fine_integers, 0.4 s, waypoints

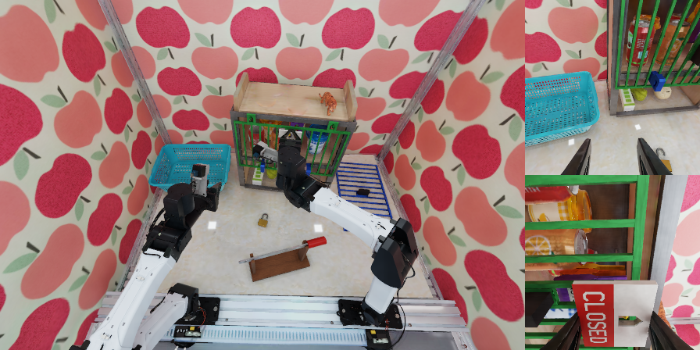R 455 -25 371, 99 -12 -1, 1 -2 100, 61. L 319 229 291, 92 -24 -32, -25 -97 1, 41. Camera -94 55 867, 62 1 -78, 2 -100 0
45497,-2538,37132,12892,11180,11275,6095,31937,22878,29134,24183,-2910,17274,4109

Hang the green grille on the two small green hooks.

45936,-2453,36484,12761,11171,11253,2041,31820,23044,28452,24397,-2969,17190,4158
